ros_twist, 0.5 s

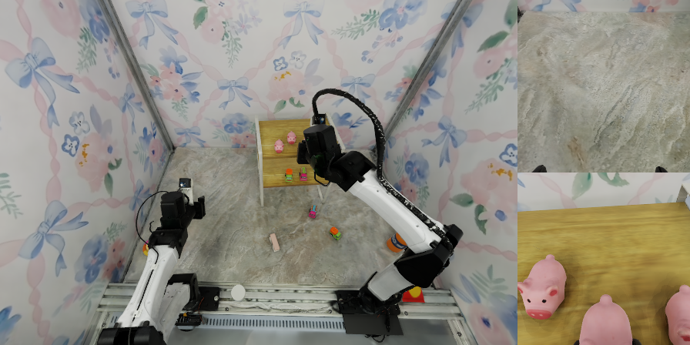R 399 -93 367, 89 4 -45, 3 -100 -3, 28. L 301 316 181, 87 0 -50, 0 -100 0, 62. Camera -127 61 869, 63 2 -78, 2 -100 -1

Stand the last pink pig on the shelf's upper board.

right_twist: {linear: {x: 0.001, y: 0.000, z: 0.000}, angular: {x: 0.00, y: 0.00, z: -0.01}}
right_gripper: {position: 0.024}
left_twist: {linear: {x: 0.000, y: 0.000, z: 0.000}, angular: {x: 0.00, y: 0.00, z: 0.00}}
left_gripper: {position: 0.064}
